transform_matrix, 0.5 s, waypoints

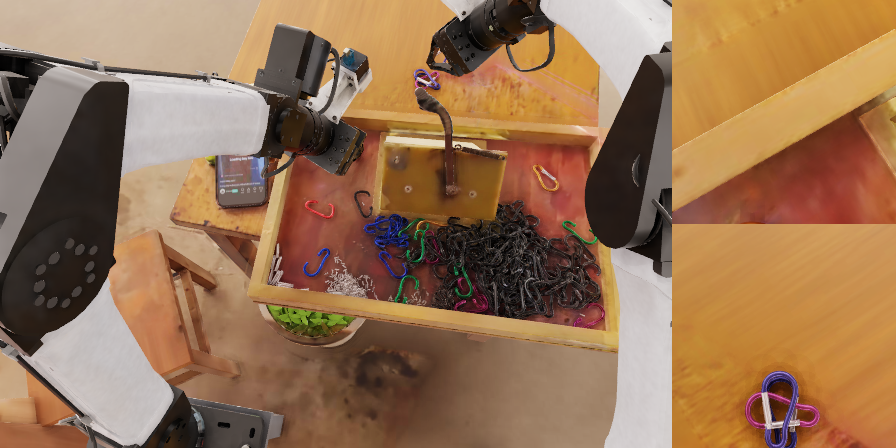R 560 -35 63, 33 46 -83, 80 -61 -2, 46. L 422 100 15, 47 -27 -84, -48 -87 1, 57. Camera 62 7 558, 38 14 -91, 16 -98 -8
right matrix: 0.508 0.796 0.330 0.560 0.652 -0.605 0.457 -0.035 0.563 -0.018 -0.826 0.063; gripper: 0.046
left matrix: 0.740 -0.484 0.467 0.422 -0.404 -0.875 -0.268 0.100 0.538 0.010 -0.843 0.015; gripper: 0.057

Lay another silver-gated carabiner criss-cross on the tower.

right matrix: 0.523 0.793 0.312 0.571 0.673 -0.609 0.420 -0.018 0.523 -0.010 -0.852 0.043; gripper: 0.043
left matrix: 0.740 -0.487 0.464 0.421 -0.406 -0.873 -0.270 0.101 0.537 0.012 -0.844 0.014; gripper: 0.047
